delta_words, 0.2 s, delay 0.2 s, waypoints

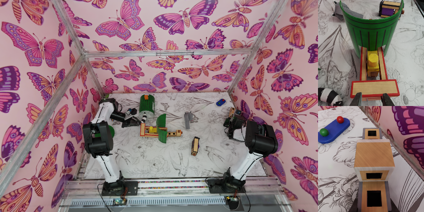R 539 858 541, 38 50 78, 90 0 -44, 31. L -145 727 441, 83 56 -3, -4 -1 -100, 26. Camera 888, -1 78 62, 100 1 0

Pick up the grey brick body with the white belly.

R left 16 up 31 away 7 tipaway 0 close 31 L right 10 down 2 near 2 tipnear 1 ccw 4 tipleft 6 open 59
